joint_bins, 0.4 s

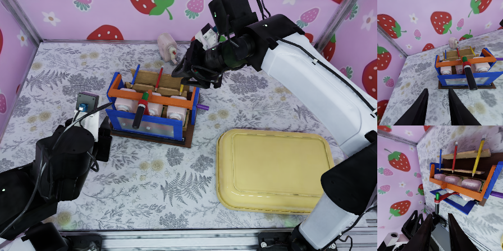R joints 29 107 105 -53 -30 49, 371 -3 252, 20 69 -70, -9 -70 -71, 27. L joints -47 48 38 -22 -42 -6, 261 190 231, 91 -1 -41, -13 -96 -25, 35. Camera 0 -3 696, 47 -3 -88, -2 -100 3

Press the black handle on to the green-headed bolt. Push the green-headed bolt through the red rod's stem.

128 128 128 128 128 128 77 129 127 127 129 130 128 102
